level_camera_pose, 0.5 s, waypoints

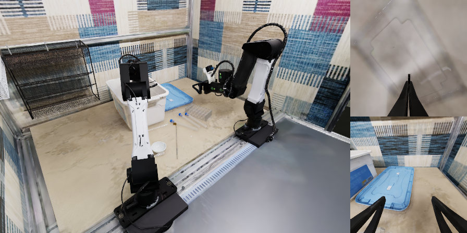R 145 436 1023, -66 16 74, 75 2 66, 94. L -195 506 870, -10 97 21, 99 12 -5, 2. Camera 564, 0 54 84, 100 0 0
R536609506434516574575502566094 L451626467490597521599512495002

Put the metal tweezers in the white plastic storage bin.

L450633469489597520599512496000
